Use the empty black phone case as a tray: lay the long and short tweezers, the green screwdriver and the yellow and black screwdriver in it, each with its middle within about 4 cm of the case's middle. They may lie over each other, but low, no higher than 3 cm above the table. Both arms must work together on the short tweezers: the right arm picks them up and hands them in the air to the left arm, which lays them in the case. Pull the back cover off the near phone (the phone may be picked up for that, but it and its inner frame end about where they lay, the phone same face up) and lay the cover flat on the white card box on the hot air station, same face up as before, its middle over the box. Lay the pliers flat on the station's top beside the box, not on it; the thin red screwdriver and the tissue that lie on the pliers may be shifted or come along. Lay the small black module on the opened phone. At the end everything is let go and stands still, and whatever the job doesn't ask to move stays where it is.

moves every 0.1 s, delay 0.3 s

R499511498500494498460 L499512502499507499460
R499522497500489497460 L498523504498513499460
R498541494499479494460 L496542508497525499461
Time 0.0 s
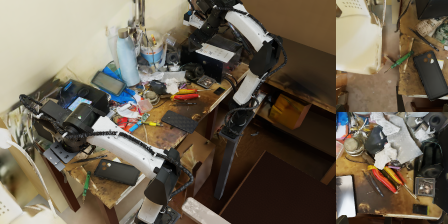C547 R530688520461589525558502581094 L424688378462588527560500580094

R496549491500471494480 L493551512498534500481
R494554489501464495489 L491558516498542501491
R493556489502460496500 L488560519499547502500
R491558490502458496500 L486564521500550501500
R490561490502457496500 L486566521500551501500
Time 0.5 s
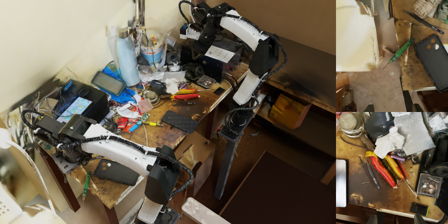C547 R530707518469594511538501592036 L425707378477593528577500563037

R486561492501463497500 L488566522501545502500
R483563493500469498500 L491566523502539502500
R480549495501479501500 L494553522504528503500
R480538497501487503500 L496542523505519503500
R484519499501493505500 L497521520506511504500
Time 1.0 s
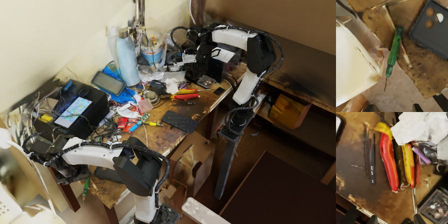C547 R530734514478597497495502600036 L421736382499596528599496516037

R489509499500496504500 L498508516506507503500
R494503497499497503500 L500501512505505501500
R496502494498498501500 L503500509504504499500
R498503492497498501500 L506500508504504497500
R499503491496498500500 L507501508503503497500
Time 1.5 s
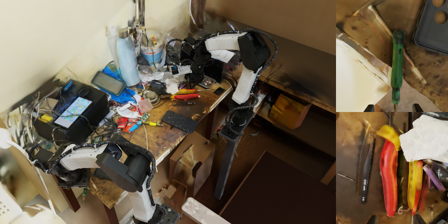C547 R525742515476597499486498599036 L419747386498595530600501503037

R500503492496498500500 L507501507503503497500
R500501494497499500500 L506501504502502497500
R501501495 L504501502
R501501496 L502501500
R501501497
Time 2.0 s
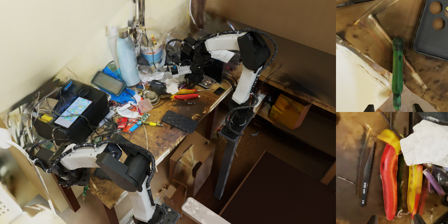C547 R525743514475597497484499599036 L419746388500594533600500500037

R502501498
hold
hold
hold
hold
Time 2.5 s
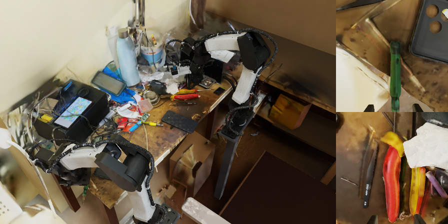C547 R524743513474597496484500599036 L420747389501594534600500499037

R498510499 L501508502
R495520498 L501517505
R491527498 L502523507
R487526502 L501525509
R484520506504503503500 L497521509
R484517508505503504500 L495517509500498503500
R486514509505503504500 L494515507500497503500
R489512510504503503500 L494513505500497503500
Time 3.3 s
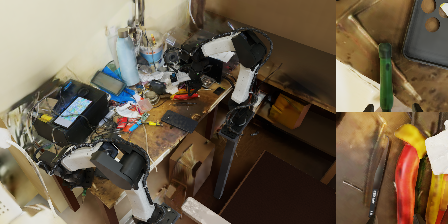C547 R524753509479597491482505598036 L422754390505595532600496497037

R491510510504503503500 L495512503500497503500
R492511510504503503500 L495511502500498503500
R492513510504503503500 L495510502500498502500
R492514510504502503500 L495509501500498502500
R492514510504502503500 L496506501
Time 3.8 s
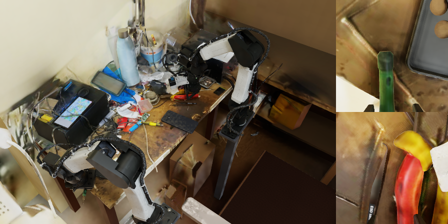C547 R523756509478597492483504598036 L422759391504594533600497498037

R492514510504502502500 L497504501
R492514510504502502500 L497503501
R492514510504502503500 L497503501
R492514510504502503500 L498503500
R492514509504502502500 L498502500
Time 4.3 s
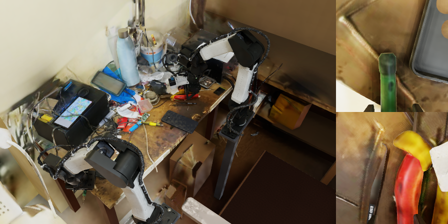C547 R523756509478597492483504598036 L422760392503594533600498498037

R492514509504502502500
R492514510504502502500
R492514510504502502500
R492514510504502503500
R492514510504502502500
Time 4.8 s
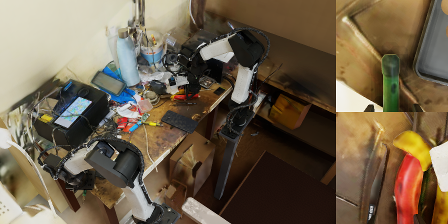C547 R523756509478597492483504598035 L421761392502594534600499499037

R492514509504502502500
R492508510504502502500
R492502510504502503500
R492497510504502502500
R492493509504502502500
R492493510504502502500
R492493510504502502500
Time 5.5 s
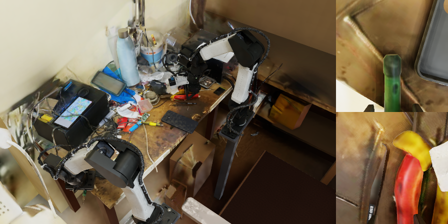C547 R523756509478597492484504599035 L421761392501594533600499500037

R492493510504502503500
R491493510504502503500
R491493510504502503500
R492493509504501502500
R493494509504501502500
R496496507503501501500
R499499504
R500500502
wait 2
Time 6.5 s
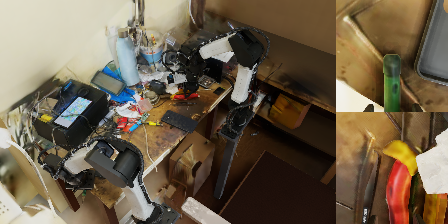C547 R521754511476597495485501599035 L421761392501594533600499500037

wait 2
R499502501
R499505502500501500500
R499508501
R500511501
R501513499
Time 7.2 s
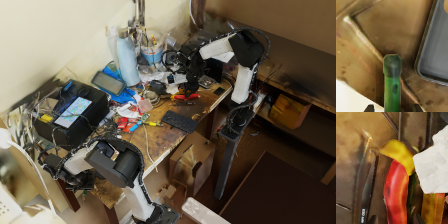C547 R521754512475597496485500599035 L421761392501594533600499500037

R503515498
R505516496
R506518495
R508516493497501498500
R508514493497501498500
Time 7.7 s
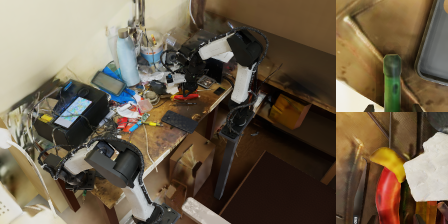C547 R519756514473596498486498599035 L421761392501594533600499500037

R508513493497501498500
R508513493497500498500
R508513493498500498500
R508513493498500498500
R508513493498500498500
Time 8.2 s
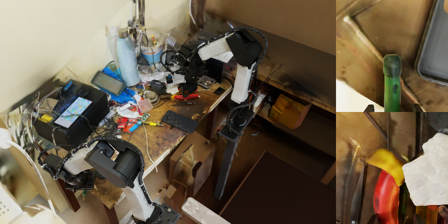C547 R519757514473596498487498599035 L421761392501594533600499500037

R508513494498500497500
R508512495498500497500
R508512495498500497500
R508512495498500498500
R508512495498500497500
